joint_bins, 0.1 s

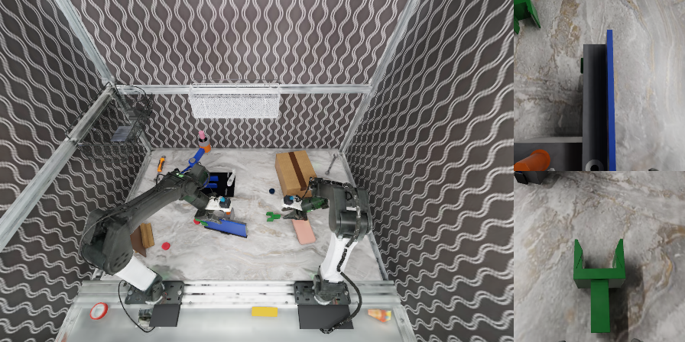R joints -4 113 63 -48 -52 -101, 307 -192 45, -4 79 -61, 100 5 0, 35. L joints -26 94 71 -59 37 75, 244 74 147, -16 -59 -79, -97 23 2, 47. Camera -105 -61 883, 62 0 -79, 0 -100 1

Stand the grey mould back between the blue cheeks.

131 130 126 136 128 132 93 129 128 123 135 128 128 132
